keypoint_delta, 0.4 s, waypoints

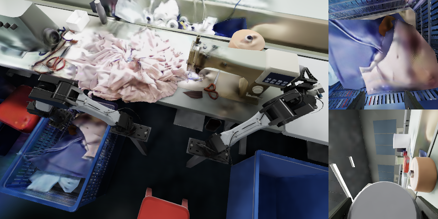R 646 633 482, 16 -21 96, 2 98 21, 91. L -589 902 328, -18 98 3, 40 4 92, 54. Camera 833, 0 91 42, 100 0 0

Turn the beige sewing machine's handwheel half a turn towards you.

R530497479497500502502509499 L500500500502500504498499496
